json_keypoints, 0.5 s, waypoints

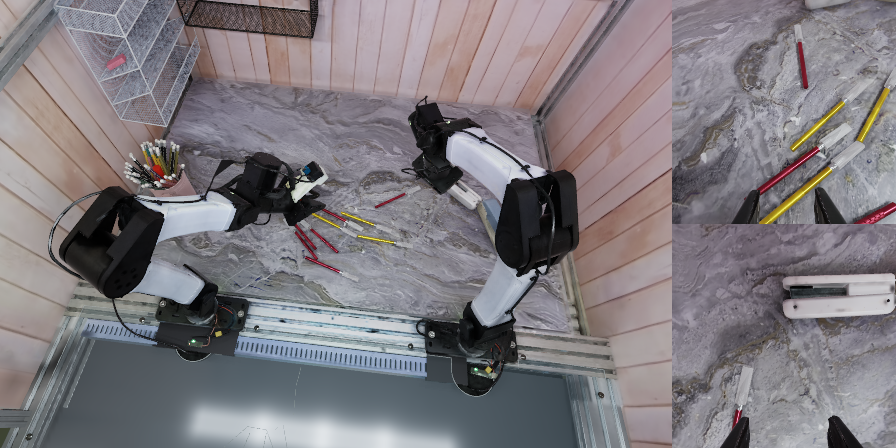R 359 -212 105, 30 -25 -92, -69 -72 -3, 41. L 269 77 95, 43 -71 -56, -86 -52 1, 31. Camera -192 -1 850, 47 3 -88, 11 -99 2
{"right": {"points": [323.4, -182.5, 216.0, 380.4, -190.1, 106.3, 338.3, -234.3, 104.5]}, "left": {"points": [218.2, 162.1, 161.4, 247.5, 63.4, 94.7, 291.3, 89.7, 94.4]}}

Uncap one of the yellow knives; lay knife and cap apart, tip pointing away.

{"right": {"points": [355.0, -153.8, 218.6, 372.8, -124.7, 99.8, 320.2, -153.2, 100.0]}, "left": {"points": [215.6, 31.7, 157.8, 183.8, -49.8, 71.8, 234.8, -53.2, 71.4]}}
